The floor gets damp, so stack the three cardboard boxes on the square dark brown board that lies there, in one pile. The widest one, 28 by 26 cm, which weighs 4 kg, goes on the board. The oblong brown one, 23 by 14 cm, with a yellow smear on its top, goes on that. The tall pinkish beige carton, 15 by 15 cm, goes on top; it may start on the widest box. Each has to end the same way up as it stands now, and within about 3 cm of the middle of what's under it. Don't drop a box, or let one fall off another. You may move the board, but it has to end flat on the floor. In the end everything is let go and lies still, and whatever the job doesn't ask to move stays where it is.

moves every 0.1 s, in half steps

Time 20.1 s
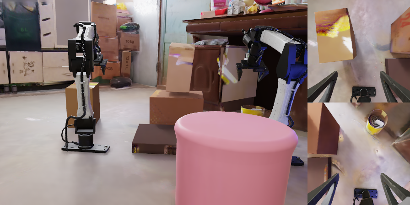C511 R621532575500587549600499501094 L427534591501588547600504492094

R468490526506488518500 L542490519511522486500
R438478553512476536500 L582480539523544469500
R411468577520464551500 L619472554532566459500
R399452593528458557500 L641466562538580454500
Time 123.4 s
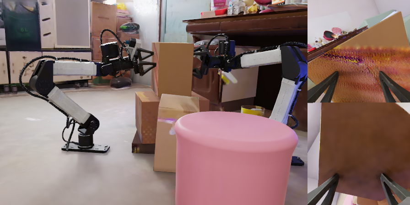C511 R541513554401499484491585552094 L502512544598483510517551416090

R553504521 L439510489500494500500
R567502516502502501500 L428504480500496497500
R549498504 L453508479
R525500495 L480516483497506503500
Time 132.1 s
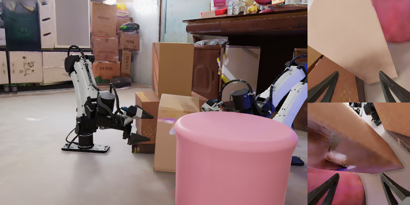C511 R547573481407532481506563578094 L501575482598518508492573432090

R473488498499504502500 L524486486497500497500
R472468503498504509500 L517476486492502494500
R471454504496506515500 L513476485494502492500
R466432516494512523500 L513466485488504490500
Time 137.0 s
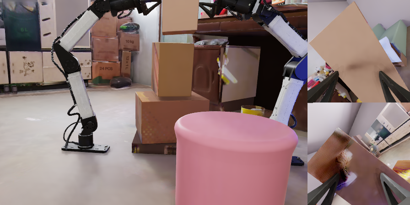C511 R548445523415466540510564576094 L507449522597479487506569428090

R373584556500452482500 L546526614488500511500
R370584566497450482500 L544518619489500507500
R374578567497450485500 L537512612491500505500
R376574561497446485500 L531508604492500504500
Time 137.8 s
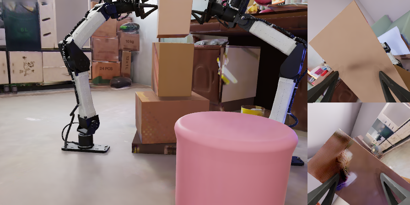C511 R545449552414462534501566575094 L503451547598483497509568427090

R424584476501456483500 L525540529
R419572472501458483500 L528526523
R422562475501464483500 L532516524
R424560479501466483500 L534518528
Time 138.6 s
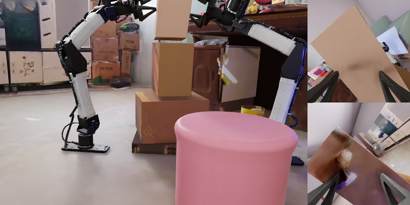C511 R543452552412463529497565576094 L502453546598483495508569428090

R426562483498470483500 L536522535496496502500
R429564485505470478500 L532528537500494497500
R432566488512470473500 L529536540506494492500
R435572488510470475500 L528542539508492494500
R439572483508472478500 L528540539505492497500
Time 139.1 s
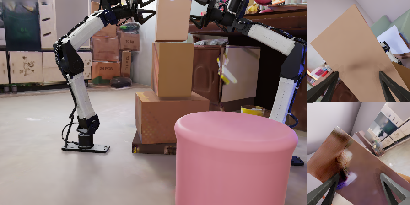C511 R543454553410465527498563577094 L502456546598480495510570430090

R441572477505472481500 L526536532503492500500
R442574476504472483500 L526538532500490500500
R439580483501474483500 L526546534497490503500
R436586489497474479500 L529552537495490506500
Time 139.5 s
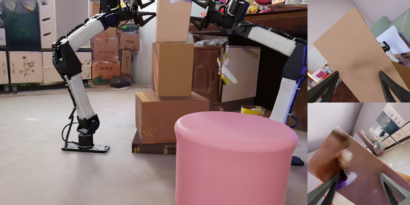C511 R544455551410464524497561579094 L502457545597478493511572432090

R429596501490478474500 L534560541487490513500
R420608512486480467500 L538570545482492519500
R420606512486480467500 L540570546481492520500
R420606512486480467500 L538566545482492519500
R421604510487480469500 L538566545482492519500
R424604510487480469500 L538566545482492519500
R424604510487480469500 L538564545482492519500
R423604511487480469500 L538566545482492519500
R421606510486480467500 L537564543482492519500
R423606511487480469500 L537564543482492519500
R450568510491488480500 L522540526490494512500
R475534511496496489500 L508516509498494506500
R507524511496500492500 L473508504501488506500
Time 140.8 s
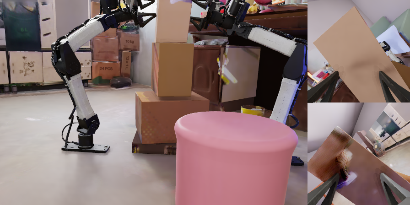C511 R544456551410463524496560580094 L502458545597477493512573433090

R539514512498504493500 L438502500502484504500
R569514511498506493500 L402508502498478509500
R593512507498506493500 L371502484501478508500
R569506498 L402496455503494505500
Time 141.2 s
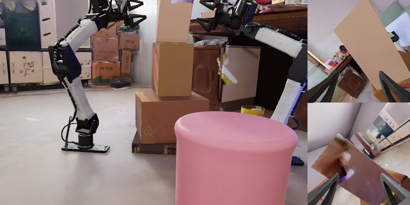C511 R555456553411465530502561579094 L488459553597481513523573435090

R533506491500494497500 L449496442502508504500
R497514495497490495500 L492502447499520504500
R482526509495492493500 L500504472497514503500
R483526514495496493500 L501504480496510502500
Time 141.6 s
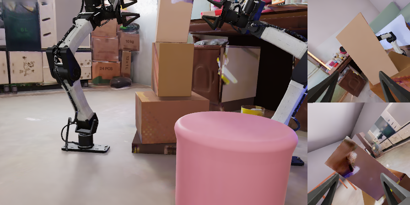C511 R559455551411464527500560580094 L484458547598482509520574436090

R484524516495496493500 L500502482497508500500
R489516514497498495500 L498500483500506500500
R491512511 L497498485
R495508506 L497496487
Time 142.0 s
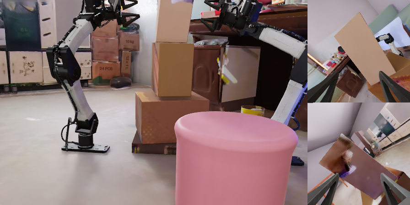C511 R557457552410466527500561579094 L484459547598483507517573434090

L498496493
L498498496
L498498496
hold
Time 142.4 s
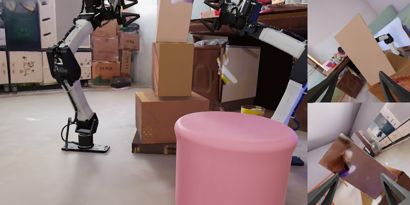C511 R557457552409467526500561579094 L484459546598482506517573434090

hold
hold
hold
hold
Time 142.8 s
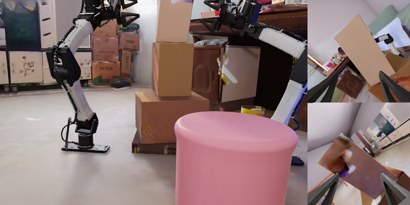C511 R557457552409467526500561579094 L484459546598482506517573434090

hold
hold
hold
hold
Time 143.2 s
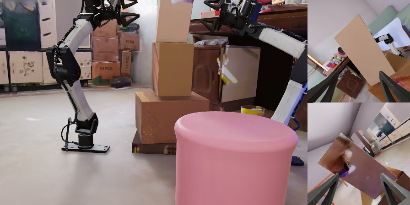C511 R557457552409467526500561579094 L484459546598482506517573434090

hold
hold
hold
hold
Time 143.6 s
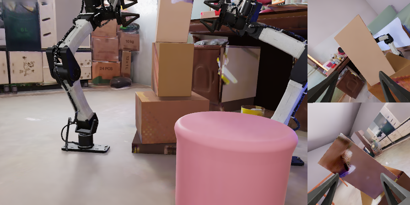C511 R557457552409467526500561579094 L484459546598482506517573434090

hold
hold
hold
hold
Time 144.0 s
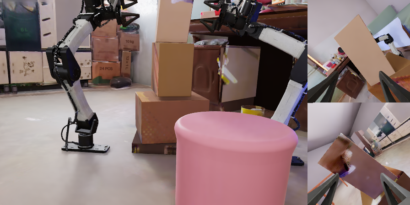C511 R557457552409467526500561579094 L484459546598482506517573434090

done
